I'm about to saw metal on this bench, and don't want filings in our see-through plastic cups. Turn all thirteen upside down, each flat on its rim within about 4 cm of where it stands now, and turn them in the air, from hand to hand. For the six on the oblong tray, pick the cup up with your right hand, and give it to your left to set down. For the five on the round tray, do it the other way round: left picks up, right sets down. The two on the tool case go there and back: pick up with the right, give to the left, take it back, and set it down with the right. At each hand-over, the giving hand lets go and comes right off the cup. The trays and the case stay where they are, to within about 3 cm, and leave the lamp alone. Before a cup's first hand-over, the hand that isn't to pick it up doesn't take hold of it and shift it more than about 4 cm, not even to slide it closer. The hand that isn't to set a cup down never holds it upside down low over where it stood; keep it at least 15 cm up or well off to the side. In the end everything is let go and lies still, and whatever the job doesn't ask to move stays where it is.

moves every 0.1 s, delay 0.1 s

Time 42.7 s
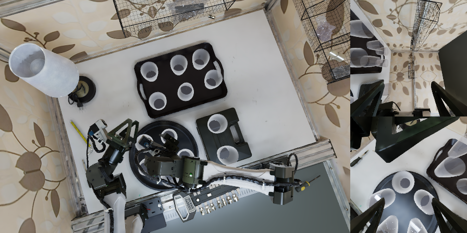C583 R481710254449577538558498581094 L468676268550496586496400498094

R509504575500498504500 L512505495498503499500
R505509571501498503500 L509503495
R502518566501498501500 L507503496
R498521554501497500500 L506503496
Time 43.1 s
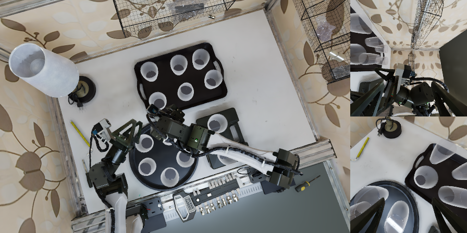C583 R485714280451577541562498579094 L470676267552496585496400498094

R496515545501497501500 L505503496
R495503526501496502500 L504503496
R494494512500496503500 L504503496
R494491502500497504500 L504503496
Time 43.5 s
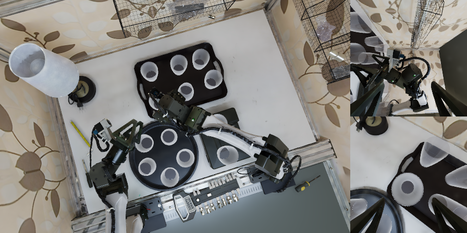C583 R486720293453577542562495578094 L471676267553497585496400499094

R494493498499497503500 L503503496
R497496498499498502500 L502503498
R497496498499498502500 L501503499
R498497499
